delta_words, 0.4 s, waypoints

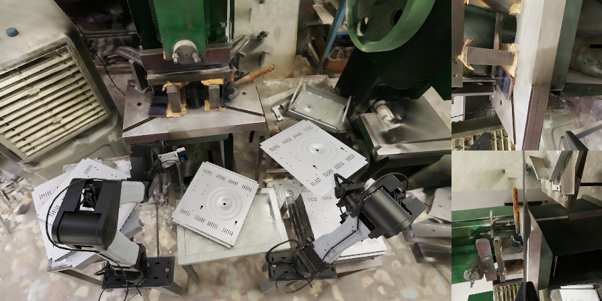R 401 801 411, -21 19 96, 3 98 -19, 2. L -220 785 513, 12 44 89, 21 86 -46, 63. Camera 880, 1 84 54, 100 -1 0

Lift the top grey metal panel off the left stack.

R right 39 down 29 near 33 cw 6 tipright 4 close 2 L left 15 down 16 near 5 tipnear 3 ccw 15 tipleft 2 open 3
